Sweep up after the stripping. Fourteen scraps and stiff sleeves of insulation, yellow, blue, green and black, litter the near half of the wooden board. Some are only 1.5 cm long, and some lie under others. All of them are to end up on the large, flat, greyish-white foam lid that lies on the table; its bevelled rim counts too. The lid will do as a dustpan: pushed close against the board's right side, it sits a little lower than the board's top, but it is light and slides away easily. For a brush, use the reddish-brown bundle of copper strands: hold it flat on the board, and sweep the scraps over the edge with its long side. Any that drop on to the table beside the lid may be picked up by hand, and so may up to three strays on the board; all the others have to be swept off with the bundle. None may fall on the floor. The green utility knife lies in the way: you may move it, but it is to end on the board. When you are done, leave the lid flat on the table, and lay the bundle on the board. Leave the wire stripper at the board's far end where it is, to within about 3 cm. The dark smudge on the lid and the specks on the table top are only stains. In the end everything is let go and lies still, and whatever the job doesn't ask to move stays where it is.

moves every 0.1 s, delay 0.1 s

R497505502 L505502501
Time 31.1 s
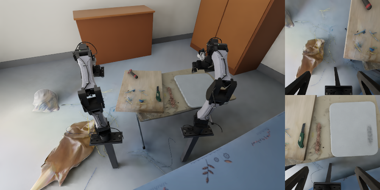C543 R599640457494588547599501511092 L423638439498589546599497510092

R495510504499500500500 L510505502
R488523508497500500495 L522512504501500500500
R482531513497501501495 L532516507503500499500
R475545519496502501492 L545519510506499499495
R473554525496503501494 L551520514508497500495
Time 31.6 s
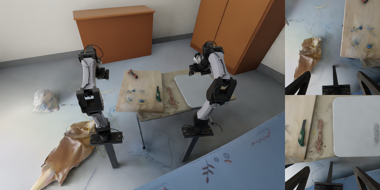C543 R593650458491591540599504514085 L434645440502590543600496504090

R470561531495504501491 L558524519510495499493
R468565535495505501494 L559525522511493499500
R467565537496506501491 L559525525512491498495
R466565536497506501493 L560524527512491497500
R467563536498506501491 L561526529512491497495
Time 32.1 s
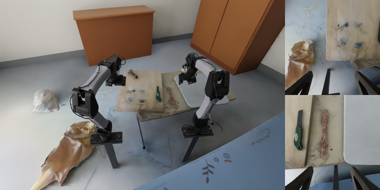C543 R579679467490596527599507514071 L462659443504588547600497497082

R467562535497506501494 L563529530511491497500
R472554530498505501493 L564529529511492496494
R475547526498505501500 L565528528511492495500
R483531519500504501500 L566529527511493495494
R487522514500503500500 L568529526511494495500
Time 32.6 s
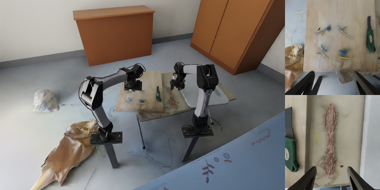C543 R568701477489597520599509510062 L490675449505586551600497496074

R492510510 L569528527511494495495
R495504506 L572522529512495494500
R498500504 L572517530513495493495
R498500503 L570517528512496493500
R499500503 L560515524511496494500
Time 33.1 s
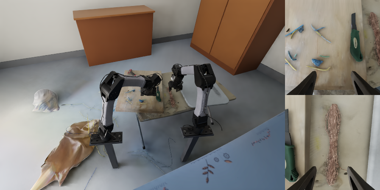C543 R566704478489597521599510509062 L518691456506583556600496495067

R499500502 L551513521509496495500
R499500502 L536506517508496496500
R499499502 L526502514507496497500
R500498502 L513498510506496498500
R500498502 L507496508505496498500
